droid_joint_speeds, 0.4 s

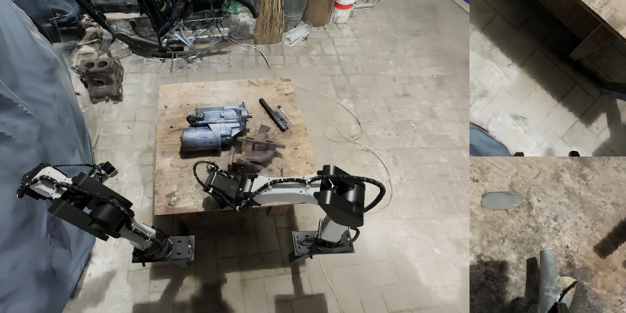R joints 71 99 61 -27 19 31, 185 71 59, 44 27 -85, 57 -82 4, 12. L joints 61 93 66 -70 24 107, 179 466 93, 30 -30 -91, -69 -72 1, 29. Camera -142 49 900, 48 -3 -87, -4 -100 1

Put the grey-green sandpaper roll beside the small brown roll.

[-0.04, 0.44, 0.51, 0.02, -0.20, -0.37, 1.00, 0.00, 0.00, 0.00, 0.00, 0.00, 0.00, 0.70]
